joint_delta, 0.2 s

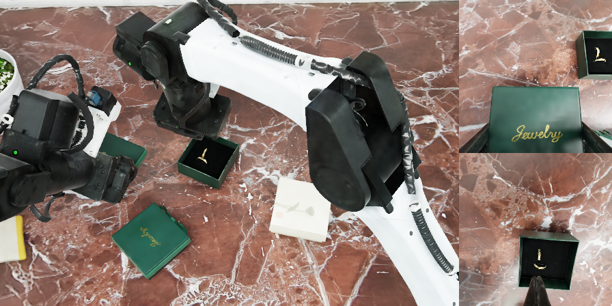R joints 48 137 125 -73 12 70, 347 31 80, 18 -8 -98, -38 -92 1, 0. L joints -22 74 31 -8 1 2, 294 175 78, 57 -27 -77, -43 -90 0, 84. Camera -119 -12 727, 55 0 -83, -1 -100 0

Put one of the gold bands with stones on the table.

R499504490509502504524 L500500500500500500498
